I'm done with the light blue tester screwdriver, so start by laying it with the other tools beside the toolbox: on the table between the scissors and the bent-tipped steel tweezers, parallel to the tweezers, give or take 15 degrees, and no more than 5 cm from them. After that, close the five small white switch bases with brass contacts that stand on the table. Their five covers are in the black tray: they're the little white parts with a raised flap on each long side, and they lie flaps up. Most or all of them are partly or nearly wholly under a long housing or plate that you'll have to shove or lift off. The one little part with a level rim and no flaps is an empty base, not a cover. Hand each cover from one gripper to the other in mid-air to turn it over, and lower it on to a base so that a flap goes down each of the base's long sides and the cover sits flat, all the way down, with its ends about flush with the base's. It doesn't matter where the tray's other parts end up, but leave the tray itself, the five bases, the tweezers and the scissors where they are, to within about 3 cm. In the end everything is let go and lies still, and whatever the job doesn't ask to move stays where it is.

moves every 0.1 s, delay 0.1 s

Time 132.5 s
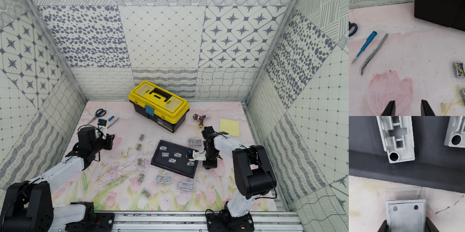C550 R542717346496600496514504599034 L414690376515558580598500482028

R504502504503499500500
R504504503
R504504502
R503503502
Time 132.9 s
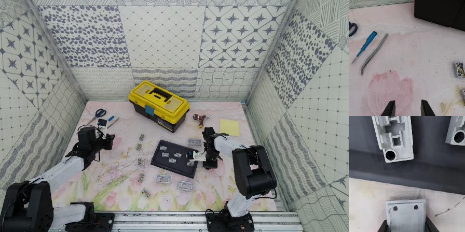C550 R542718346496600498513502599034 L414690376515558580598500482028

R503502501
R504500501
R504500500
R504500500
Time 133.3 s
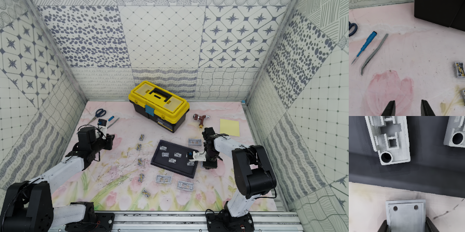C550 R542719347496600499513501599034 L414690376515558580598500482028

R503500500
R502499500
R501499499
hold
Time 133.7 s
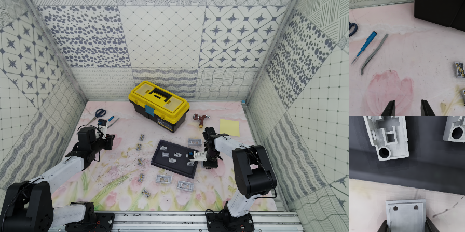C550 R543719347496600499513501599034 L414690376515558580598500482028

hold
R501500499500500500521
R501500499500500500521
R500500499500500500513
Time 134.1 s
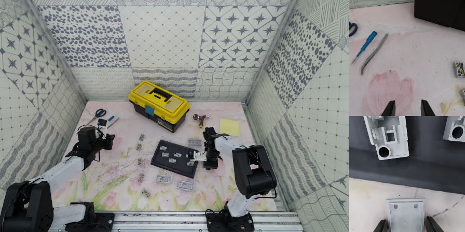C550 R543719347496600499513501599048 L414690376515558580598500482028

hold
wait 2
R496482500500504500500
R492464500500508500500
R484464502500516500500
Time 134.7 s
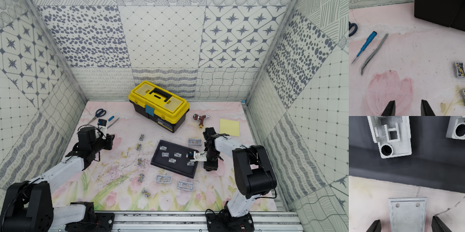C550 R543718346496600498514503599054 L414690376515558580598500482028

R475470506502522500500
R471484503501527500500
R472492500499530499500
R472493504500532499500
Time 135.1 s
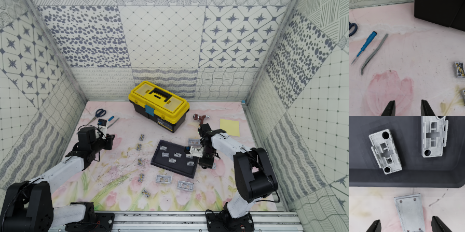C550 R537711346497600499531502595054 L414690376515558580598500482028

R471494507501533500500
R471494507501533500500
R471494507501533500500
R470494508501533500500
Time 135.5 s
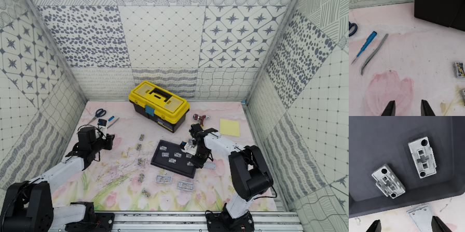C550 R529710347498600499557502582054 L414690376515558580598500482028

R469495508501533500500
R469495507501533500500
R469495507501533500500
R469494507501533500500
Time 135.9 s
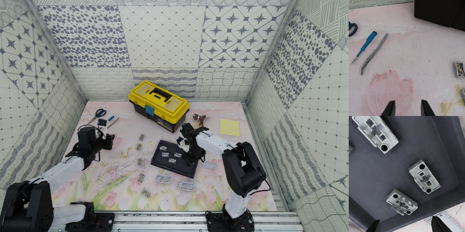C550 R520710348498600498581503559054 L414690376515558580598500482028

R469494507501533500500
R469494507501533499500
R470495506501532499500
R470495506501532499500
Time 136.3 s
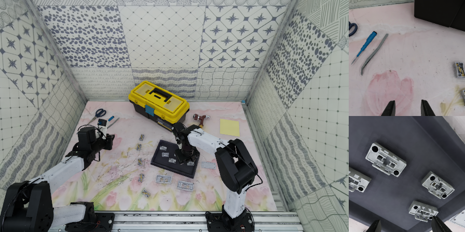C550 R511709349499600498594502533054 L414690376515558580598500482028

R471496505502532499500
R472496505502531499500
R474496505502528499500
R478496505502524499500
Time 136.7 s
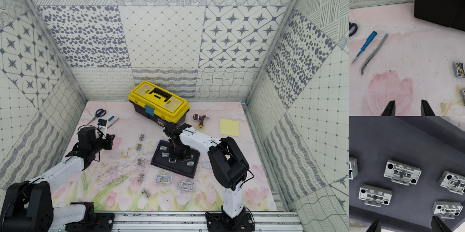C550 R504709349499600497600501509054 L414690376515558580598500482028

R485496505502517499500
R487496504502514499500
R487497504502512499500
R485497505502512500500
